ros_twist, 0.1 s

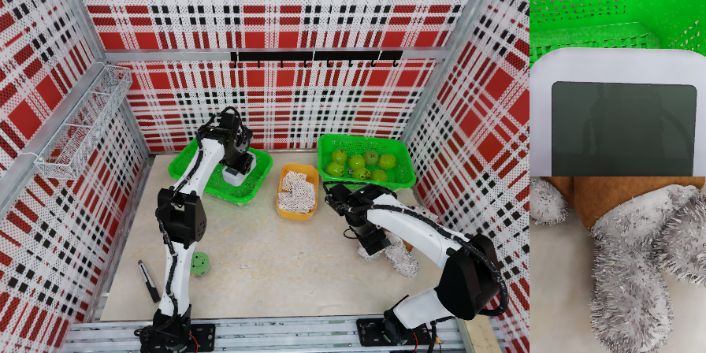R 239 -265 143, 19 -49 -85, -95 -31 -3, 90. L 516 142 165, 40 -21 -89, -52 -85 -4, 71. Camera -157 71 883, 65 -2 -76, -3 -100 0

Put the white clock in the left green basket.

right_twist: {linear: {x: 0.000, y: 0.000, z: 0.000}, angular: {x: 0.02, y: -0.01, z: -0.01}}
right_gripper: {position: 0.092}
left_twist: {linear: {x: 0.019, y: 0.010, z: -0.181}, angular: {x: 0.05, y: 0.25, z: 0.07}}
left_gripper: {position: 0.030}
